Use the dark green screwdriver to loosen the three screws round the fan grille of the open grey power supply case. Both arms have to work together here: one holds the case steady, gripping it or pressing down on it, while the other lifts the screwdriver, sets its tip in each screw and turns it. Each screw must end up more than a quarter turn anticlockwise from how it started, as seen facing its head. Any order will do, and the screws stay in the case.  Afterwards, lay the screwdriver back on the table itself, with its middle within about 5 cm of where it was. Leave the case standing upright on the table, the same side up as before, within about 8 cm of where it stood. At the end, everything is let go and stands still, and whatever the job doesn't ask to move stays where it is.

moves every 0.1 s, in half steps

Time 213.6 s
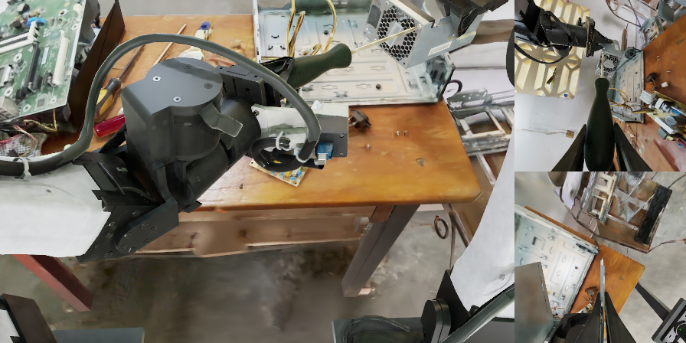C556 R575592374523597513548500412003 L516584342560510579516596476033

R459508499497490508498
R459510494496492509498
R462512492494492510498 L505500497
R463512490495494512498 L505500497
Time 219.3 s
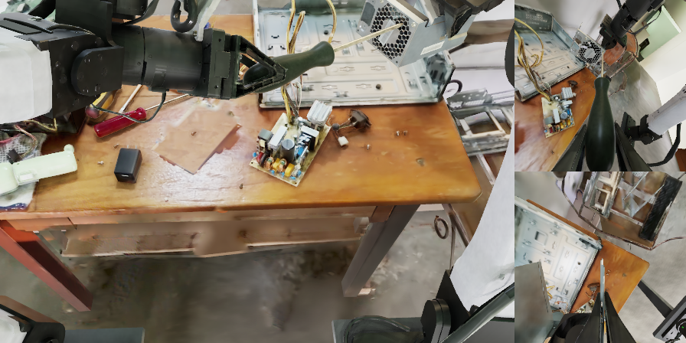C556 R573593374517598513548503413003 L513583338588537530546446430032

R525504487496506497498 L480506526610498561490
R522504486496506497498 L473510532615498567490
R514504488 L469518536617494570490
R507502492 L465524538616492573490
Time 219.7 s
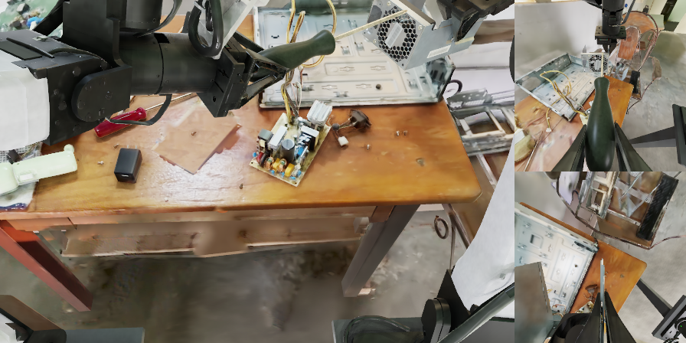C556 R575594373518598511546502411003 L512583343579537550552506415032

R505498497 L462526535613490577490
R505496497 L460524536614488578490
R505496497 L459522534613486579490
R504498498 L460526532608486579490
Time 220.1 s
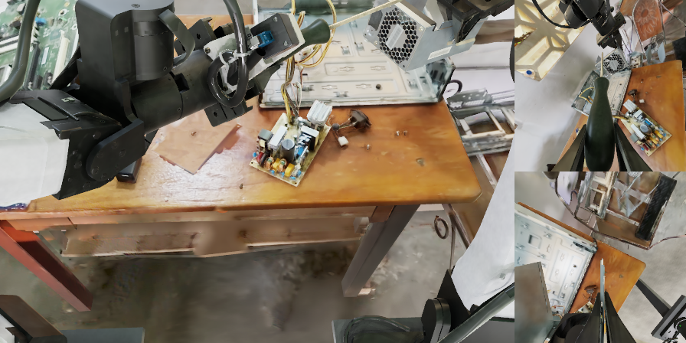C556 R576594373518598510546501411003 L510582349568519570542569441032

R502496499 L462538531602484580490
R502496499 L471542526574484570490
R500496500 L481540519550486558490
R500496500 L492518511520490535490
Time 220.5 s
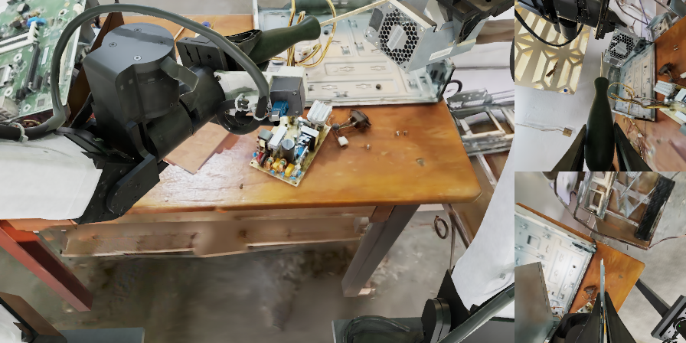C556 R576594373519598510546500411003 L507584353562507578520595476032

R500496500 L498506505499492516490
R500496500 L497500504494494505490
R500496500 L496474509503494496490
R500496500 L494466510505492493490
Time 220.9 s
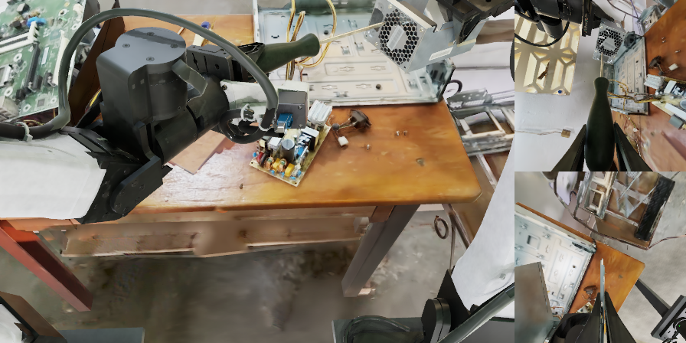C556 R576594373519598510546500411003 L508588353561515578513595472032

R501496502 L493470508504494494490
L493470508504494495490
L495470507504494494490
L494474505504494494490
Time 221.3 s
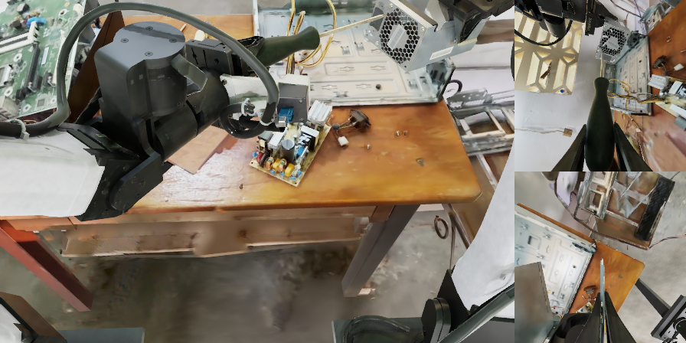C556 R576594373519598510546501411003 L507586354560513579515595474032

L496484505503496496490
L496494502
hold
hold
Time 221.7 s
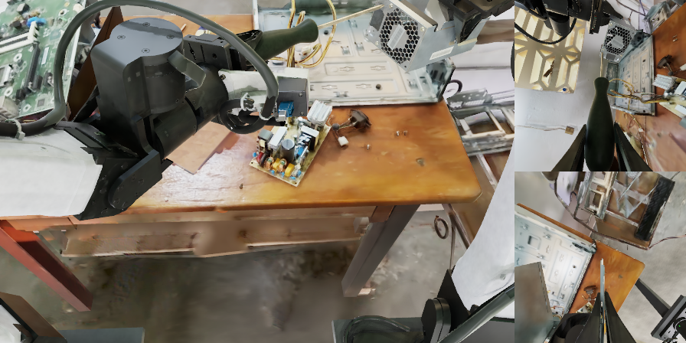C556 R576594373519598510546501411003 L507585354559511580516595475032

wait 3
R495498503501498502498
R490498503
R487498502500498504498
R486500503498496505498
R486498503
R485498506
R487498509
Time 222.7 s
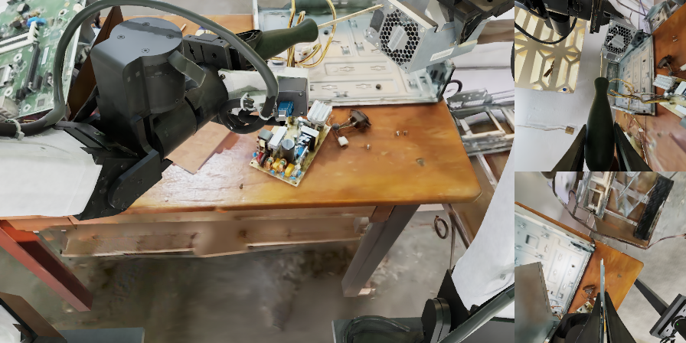C556 R576593372519598509546500411003 L507584354559511580516595475032

R487498509
R487498509
R486500507
R488502508
R491506505
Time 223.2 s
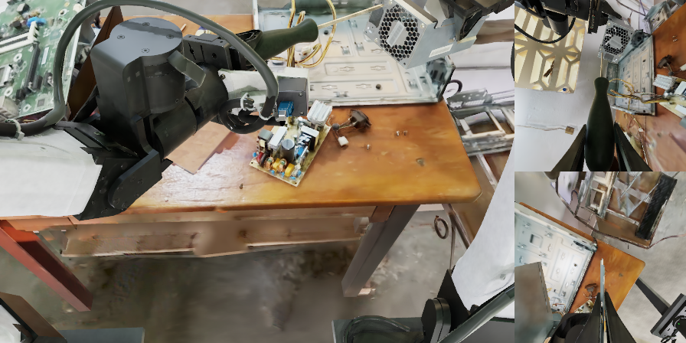C556 R575592373517598511546502411003 L507584354559511580516595475032

R495506503
R496510502
R498510501
R498510501
R498510501
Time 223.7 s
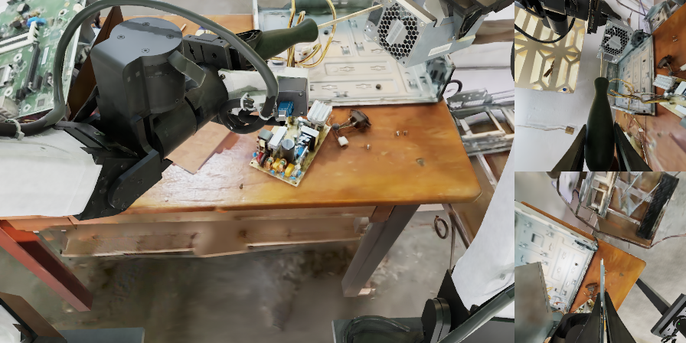C556 R575592373517598511547502412003 L507584354559511580516595475032

R498508501
R498504501
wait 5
R498500501
R494500501
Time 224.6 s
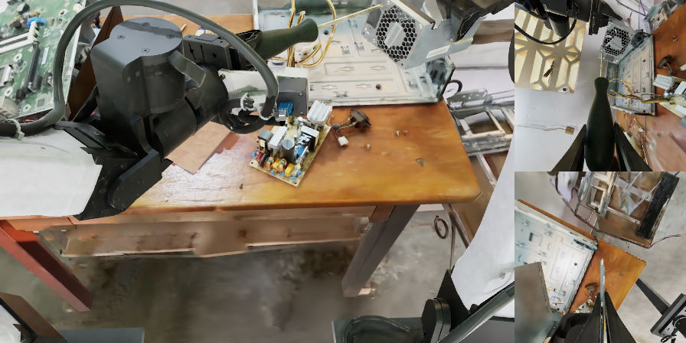C556 R575593373516598510547501412003 L507584354559511580516595475032

R486500503502496499498
R479500504502494499498
R475500504500494500498
R470500502500492500498
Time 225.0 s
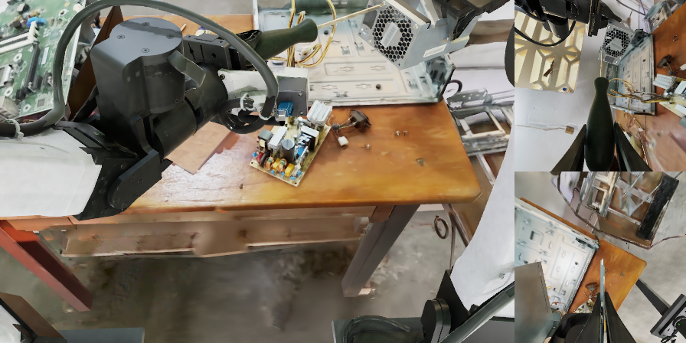C556 R573593373518598511548501412003 L507585354559512580516595475032

R468500503500492500498
R465502502499490503498
R467504501500490504498
R469504500498490505498
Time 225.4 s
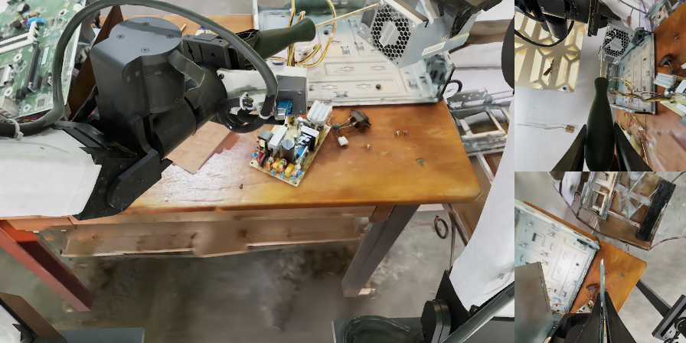C556 R573592374520597512548500412003 L506585354558512581516595475032

R470506498498490505498
R470506498496490506498 L504500498
R470506498496490506498 L504500498
R470506498497490508498 L504500498
R470506499499490507498 L505500497
R470506498497490508498 L505500497
R471506497496490506498 L505500497
R473506496496490506498 L505502497
R472506498497490508498 L505502497
R473506496497490508498 L508492498497502495490
R473506496496490506498 L510484502494504492490
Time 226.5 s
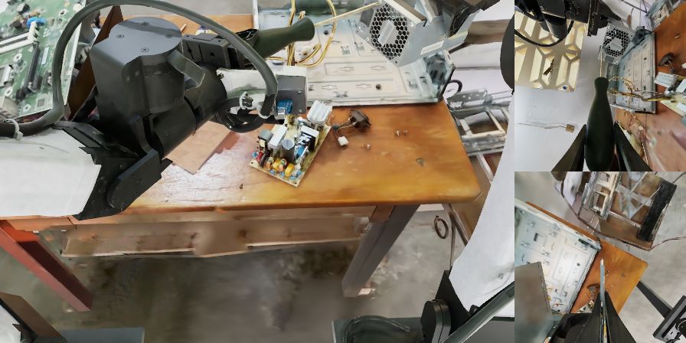C556 R573592375520597512548501412003 L506584354557512581516595474032

R473506496496490506498 L511482499484504486490
R474506498497490508498 L511482499476504479490
R474506498497490508498 L511484499465504471490
R473506496497490508498 L513486498455504465490
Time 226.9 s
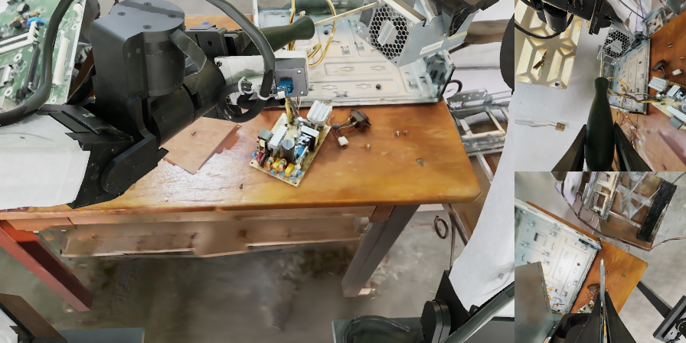C556 R572592375521597512548501412003 L506584354557520579523589461032

R473506496497490508498 L513488498450506458490
R475506495496490506498 L513488498448504455490
R475506495496492506498 L514488497445504454490
R475506495496492506498 L514488497445504454490
